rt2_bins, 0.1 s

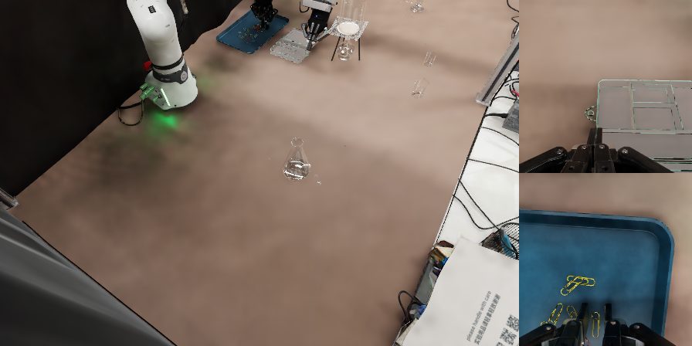R 36 26 18, 0 0 -100, 100 0 0, 20. L 299 -38 28, 0 -64 -77, -100 1 0, 2. Camera 845 -1142 900, -36 44 -82, 83 55 -7

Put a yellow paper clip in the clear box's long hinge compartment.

0 128 128 127 128 128 128 196 128 128 128 128 128 128 255
